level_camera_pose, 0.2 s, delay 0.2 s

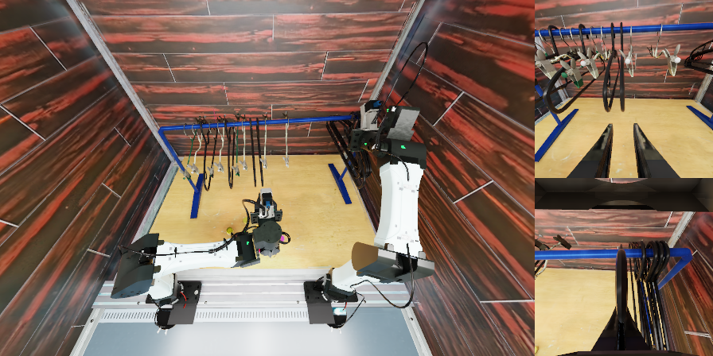R 305 370 488, -7 46 89, 100 0 8, 4. L -14 500 313, -11 1 99, 99 3 11, 26. Camera 796, 0 79 62, 100 0 0
R576593372493546589600500508004 L496625328489501599599503511026

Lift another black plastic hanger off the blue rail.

R576593373492546589600500509000 L496625328489501599599503511027
